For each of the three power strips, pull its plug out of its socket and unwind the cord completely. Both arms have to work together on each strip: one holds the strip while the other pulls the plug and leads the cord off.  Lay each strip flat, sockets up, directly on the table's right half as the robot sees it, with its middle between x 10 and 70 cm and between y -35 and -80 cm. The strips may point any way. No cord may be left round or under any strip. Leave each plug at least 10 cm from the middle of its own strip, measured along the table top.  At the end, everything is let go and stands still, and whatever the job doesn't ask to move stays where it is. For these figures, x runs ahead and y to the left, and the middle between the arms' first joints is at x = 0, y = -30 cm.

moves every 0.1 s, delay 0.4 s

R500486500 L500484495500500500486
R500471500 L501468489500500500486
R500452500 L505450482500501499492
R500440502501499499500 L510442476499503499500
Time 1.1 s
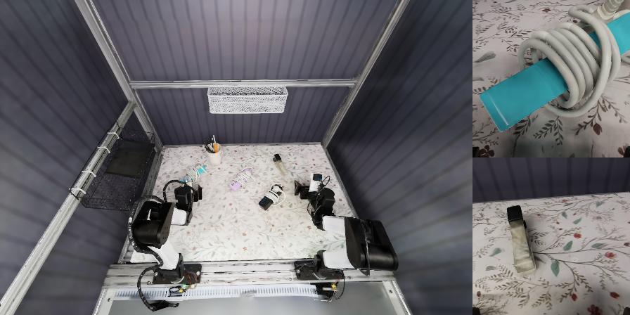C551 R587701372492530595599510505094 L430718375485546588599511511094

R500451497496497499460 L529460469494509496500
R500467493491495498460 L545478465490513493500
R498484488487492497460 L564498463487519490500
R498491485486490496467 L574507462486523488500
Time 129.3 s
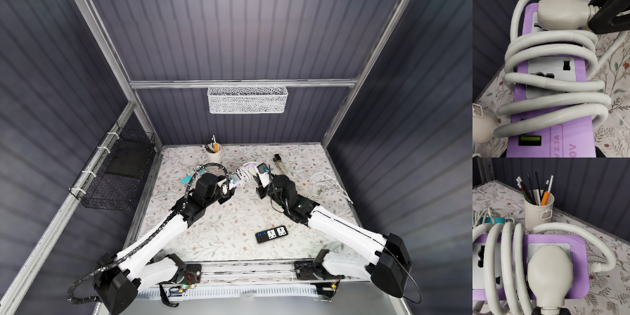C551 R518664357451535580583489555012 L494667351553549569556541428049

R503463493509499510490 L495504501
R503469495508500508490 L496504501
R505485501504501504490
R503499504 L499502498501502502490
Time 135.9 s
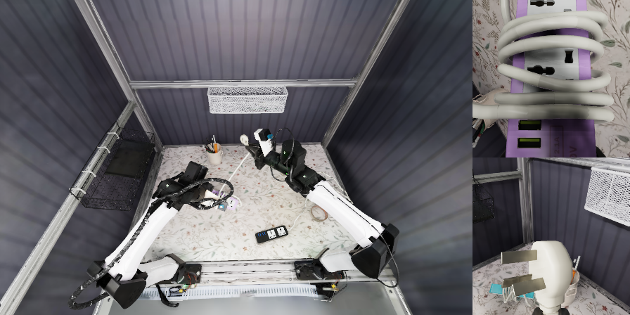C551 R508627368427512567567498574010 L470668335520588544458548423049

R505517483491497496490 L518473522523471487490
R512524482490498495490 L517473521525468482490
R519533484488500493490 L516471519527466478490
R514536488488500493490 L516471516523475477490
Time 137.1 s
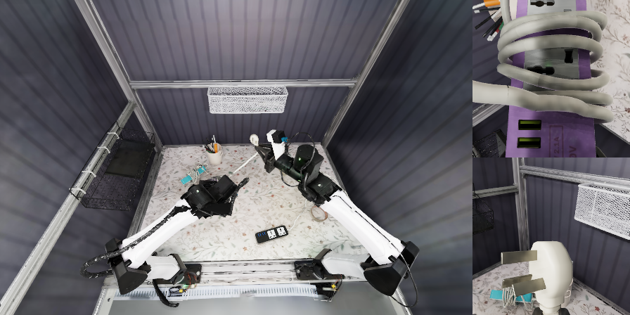C551 R517621362430507571571498570010 L466664342472566570492571430049

R493523494492495495490 L518490508506502489490
R494518495494496496490 L514493508505501491490
R495512497496497498490 L510494507504501494490
R497505499 L506495505504500496490
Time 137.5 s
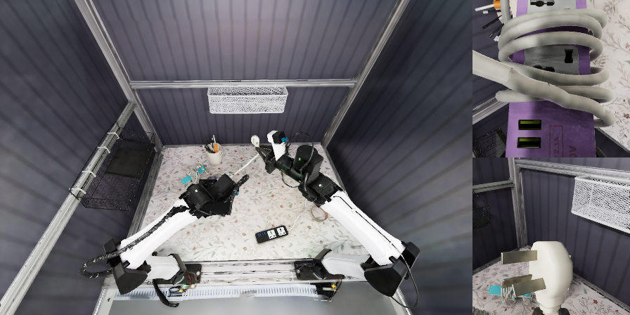C551 R518623362431510572572500569010 L468661342475565571498573432049

R497501500 L503496504503500498490
R498499501 L501498502
R499499502
R499499502
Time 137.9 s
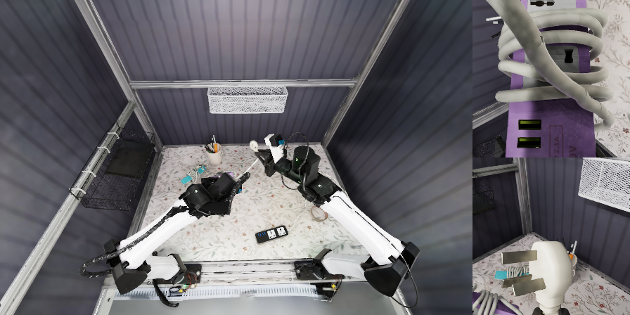C551 R517628361429517569570501571010 L471660344481565574502575434049

R499499502 L498500499
R499498502 L498500499
R500497501 L498500499
R500496501 L498500499
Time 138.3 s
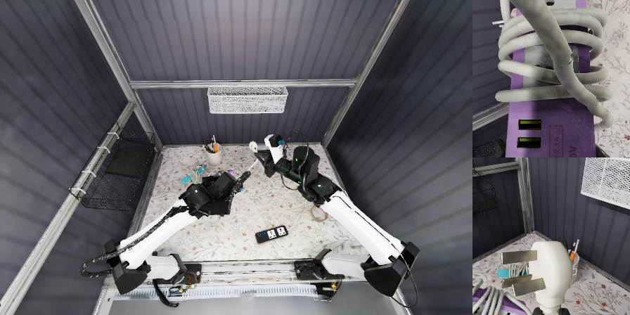C551 R517629360429518568569502572010 L473659345482564575504577436049

R500496500 L497500499
R500496500 L497500499
R500496500 L497501499
R513505497500503499490 L496499501506491496490
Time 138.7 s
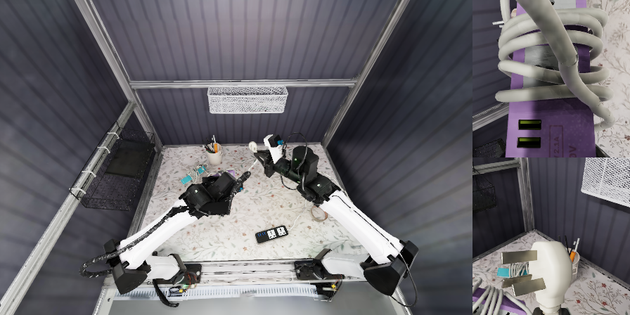C551 R516629361429518568569502572010 L473659345482564575504577436049

R525515494498505497490 L495497503512482491490
R536529490496507495490 L495496504519477485490
R543535489495509494490 L495497505523475480490
R540544491495508494490 L495498506525480476490
R535552495494507493490 L495493505527485471490
R526559502495505494490 L497486504528494466490
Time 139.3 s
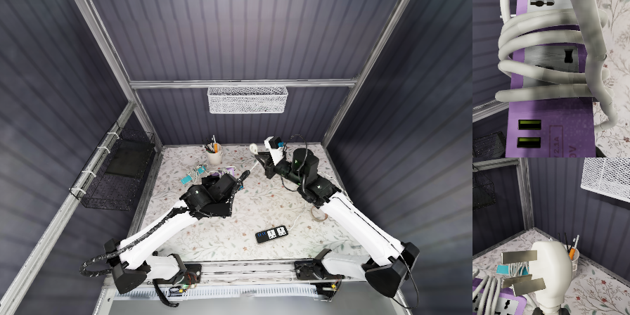C551 R519632360430520569570502571010 L472657345479559578512581442049

R518557508498504495490 L501480504528501462490
R508550514501501497490 L507479505525511460490
R501542519503499498490 L513480506521520460490
R495534525504498499490 L519482506514531462490
